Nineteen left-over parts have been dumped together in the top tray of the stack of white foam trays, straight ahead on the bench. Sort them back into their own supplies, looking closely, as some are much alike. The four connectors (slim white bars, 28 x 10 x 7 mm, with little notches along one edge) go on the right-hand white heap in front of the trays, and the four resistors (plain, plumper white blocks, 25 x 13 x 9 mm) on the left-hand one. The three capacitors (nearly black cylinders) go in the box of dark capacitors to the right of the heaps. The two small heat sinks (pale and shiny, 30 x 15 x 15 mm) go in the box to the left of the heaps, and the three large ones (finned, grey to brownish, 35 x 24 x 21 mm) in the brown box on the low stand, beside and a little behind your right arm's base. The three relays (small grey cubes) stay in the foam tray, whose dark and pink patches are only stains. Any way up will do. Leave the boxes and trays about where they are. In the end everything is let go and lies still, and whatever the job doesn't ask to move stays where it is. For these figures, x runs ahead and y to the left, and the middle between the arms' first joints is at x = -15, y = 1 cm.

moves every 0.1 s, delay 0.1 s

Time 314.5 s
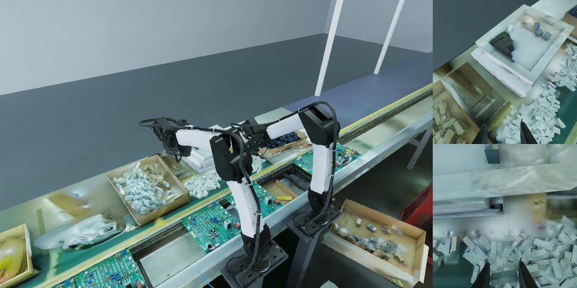C534 R529689497463579549582503557028 L465660470512567573599500484032

R509533489493502495500
R509530489493501495500
R509529489494501495500
R509528489494501496500
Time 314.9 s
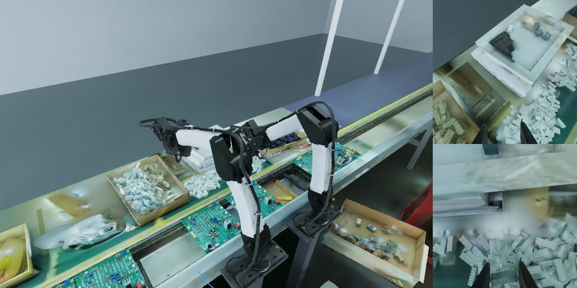C534 R529690496463579548582503557028 L465660470512567573599500484032

R509529489494501495500
R508524491494501496500
R504513495497501498500
R502505498
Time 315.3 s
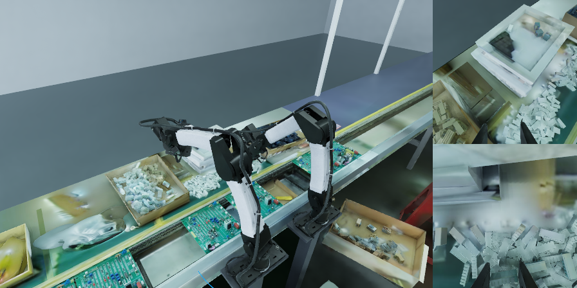C534 R531697494467583545583503556028 L465660470512567573599500484032

R501502499
hold
hold
hold
R500500500500500500514
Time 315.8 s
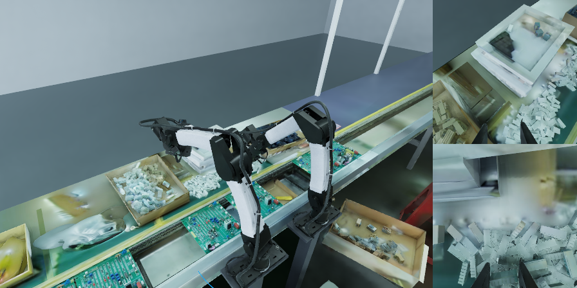C534 R531697494467583545583503555028 L465660470512567573599500484032

R500500500500500500509
hold
hold
hold
